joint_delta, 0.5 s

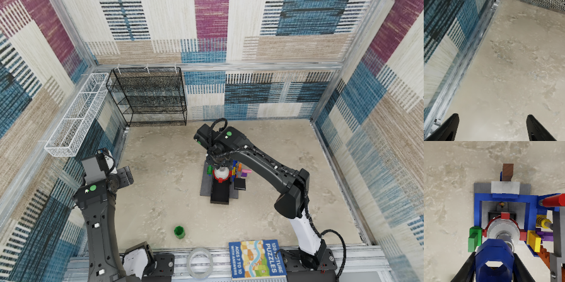R joints 49 124 132 -83 17 56, 338 18 206, 37 0 -93, -14 -99 -6, 37. L joints 22 57 61 -53 2 1, 262 402 241, 61 22 -76, 34 -94 0, 73. Camera -112 48 915, 62 0 -79, -3 -100 -2

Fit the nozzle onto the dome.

R497471433516498503463 L500500500500500500501
